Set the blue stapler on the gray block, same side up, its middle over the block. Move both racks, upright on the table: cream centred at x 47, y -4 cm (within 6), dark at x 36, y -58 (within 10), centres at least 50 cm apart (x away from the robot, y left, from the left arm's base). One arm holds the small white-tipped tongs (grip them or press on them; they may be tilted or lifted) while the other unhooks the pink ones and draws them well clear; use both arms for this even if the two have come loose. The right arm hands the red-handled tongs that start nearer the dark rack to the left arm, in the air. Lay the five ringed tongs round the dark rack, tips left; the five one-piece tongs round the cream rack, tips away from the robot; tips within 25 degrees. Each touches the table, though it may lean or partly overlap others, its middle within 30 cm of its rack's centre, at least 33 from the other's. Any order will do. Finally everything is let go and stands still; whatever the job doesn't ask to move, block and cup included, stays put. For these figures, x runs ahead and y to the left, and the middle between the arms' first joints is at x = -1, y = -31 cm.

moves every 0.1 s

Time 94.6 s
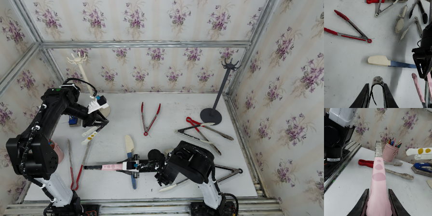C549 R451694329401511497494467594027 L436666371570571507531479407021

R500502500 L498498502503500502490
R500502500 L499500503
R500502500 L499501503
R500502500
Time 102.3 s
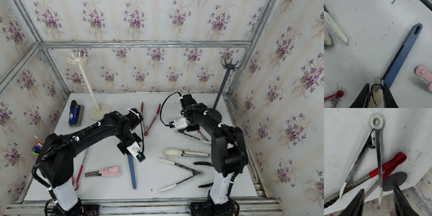C549 R546698391523591535487468594042 L472696345521597486424507435021

R509493502500500496500 L515514495504518508490
R506493500 L518517492504522509490
R505494499 L516517489502521509490
R504494499 L510514491502518509490
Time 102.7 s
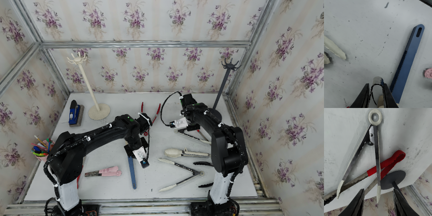C549 R547697392524590536486467593042 L479700342514598484413504451021

R504495498 L504509496502512507490
R504498497 L502507496502511507490
R504500496 L502507496502510506490
R503500497 L503508496501510506490
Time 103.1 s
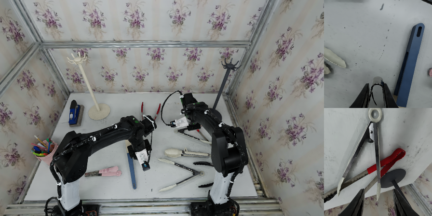C549 R548696392525590535486468594042 L481702341510598483408503461021

L503508495501509507490
L503508496501509507490
L502507495501509507490
L501507496501508506490
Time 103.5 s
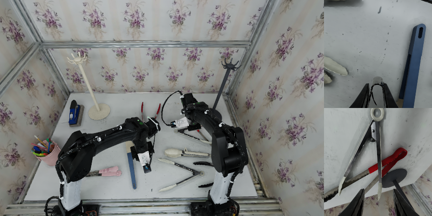C549 R548696391526591534486469594042 L484704339507598482406501467021

L498506497501506506490
L497504498501504505490
L497503499502502505490
L497502499502502505490
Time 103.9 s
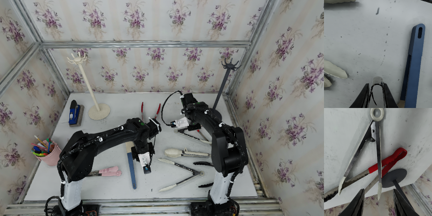C549 R548696391526591534486469594042 L484704339506598481405500470021

L497502499502502505490
L497502499502502505490
L497503499501501504490
L497503500500500503490
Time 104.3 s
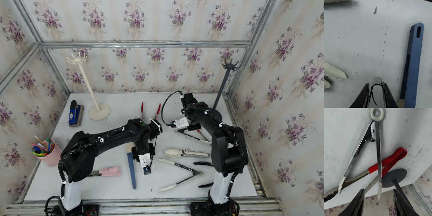C549 R548696391526591534486469594042 L484705338503598483404498472021

L497501500
L499500500
hold
hold
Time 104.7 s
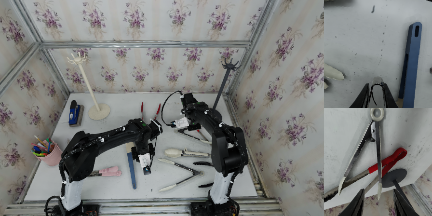C549 R548696391526591534486469594042 L483705339501598483404496472021

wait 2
R503513505
R506527510501498500500
R509538513 L500515500
R509549512498498500500 L500530500
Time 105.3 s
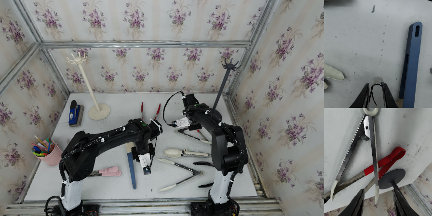C549 R550699394526589537486466593042 L483705339501598483404496472021

R505540508497498500500 L500530500
R502532508 L500535500
R502528507 L503533503
R503529506 L503531502
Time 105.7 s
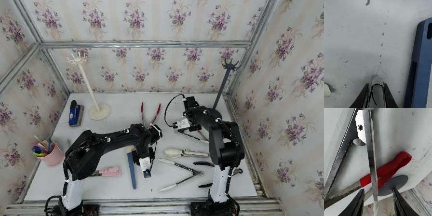C549 R552708399526589537485466593042 L483716338500598481404495472021

R504531503497499500500 L503529502
R502525499497499500500 L503518502
R500520496497499500500 L502513500
R499516494497499501460 L500510498500500500519
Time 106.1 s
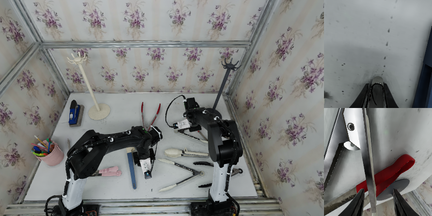C549 R553711400526589538485465592042 L483719339501599483404497472021

R500515493496499501460 L499510498500500500519
R500515493496499501480 L499509497499500500517
R500515493496499500492 L498508497
R500514493496500501492 L498508497
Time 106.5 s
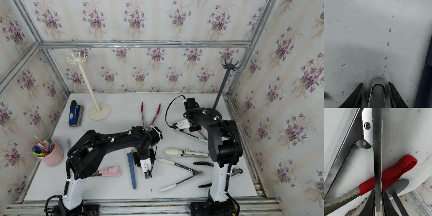C549 R553711401526589538484465592008 L484720339502599483404497472039

R500514493496500501492 L498508497
R500493492496500500492 L497488500
R500472492495500500492 L496469503
R500452493496500500492 L496450506
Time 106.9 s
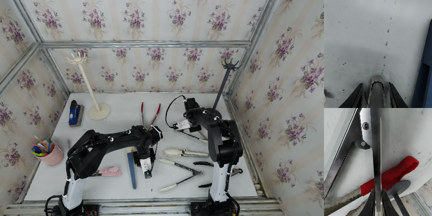C549 R552711399525590535484468593008 L484717339501598483404496472039

R500433497 L497436508
R500427500502503501492 L490434507500499499500
R500428497504506502492 L483435503499498500500
R498443492504513505492 L471452496499492500515
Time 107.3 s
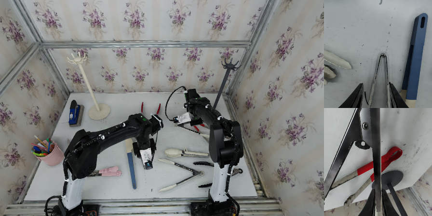C549 R552698400524591533486470594008 L484700343503599484405498470042

R496458489504519508492 L464467492499486500515
R493471487505524510492 L456482487500480499508
R490475489506526511492 L455492487500475498500
R489476491507528511492 L459497489501473496500
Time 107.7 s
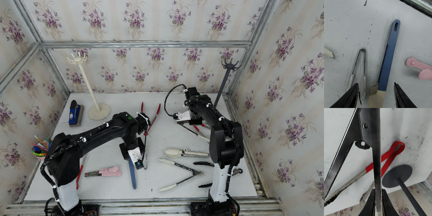C549 R552696396523594526509472595008 L470696339503599483412495453053

R487475492508529511492 L464498494503472494500
R486476493508529512492 L467499496503472493500
R487476494508530512492 L467499496503471492500
R487476495508530511492 L467500495503471492500
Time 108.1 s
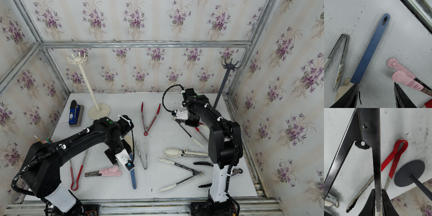C549 R549697393520596521536473589008 L455697336510599486429497430053

R487476495508530511492 L467500495503472491500
R486477495508530511492 L467500495502472491500
R486477495508530511492 L467500495502473491500
R486478495508530510492 L467500494501473491500
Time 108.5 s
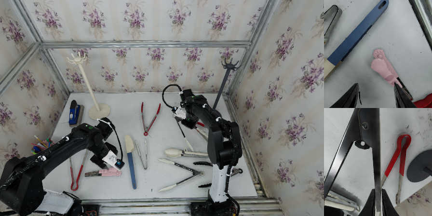C549 R546698389517597517561476575008 L442698333518598491452500412053

R486479495507531510492 L467501493500474491500
R486479495507531510492 L467501493499474491500
R486480494506531510492 L467502492499475491500
R486481495506531509492 L467502491499476491500
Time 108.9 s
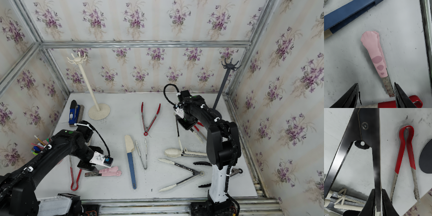C549 R544699386514598514579480558008 L430699332525597495477501403053

R486482495506531509492 L467502489498477491500
R486483495506531508492 L467501488497478491500
R486484495505531508492 L467502486496479490500
R487485494504531508492 L481501489498487492500
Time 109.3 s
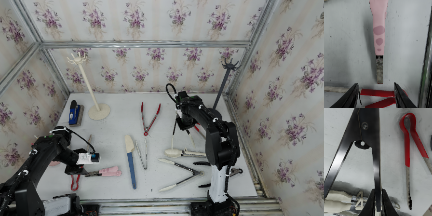C549 R540699383510599511595487530008 L414701329533595501511497401053

R487486494504531508492 L495500491500496494500
R487487494504531507492 L505498494501502496500
R486488494503531507492 L506498495501502497500
R486490494503531506492 L505498496501502497500
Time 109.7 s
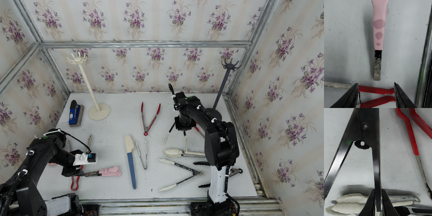C549 R536700380506599508600494502008 L413701328535594500513496401053

R487491493502531506492 L505498496501502497500
R487493493502531506492 L504499497
R488493493501532505492 L503499498
R488494492501532505492
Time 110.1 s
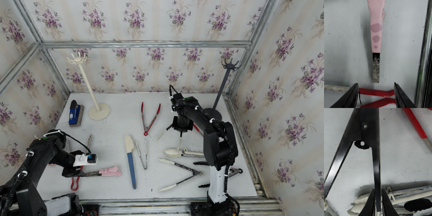C549 R533701377503600507597499478008 L414700327537593501511496401053

R488495491500531504492
R488495491500531504492
R488496491500531504492
R489496491499532503492
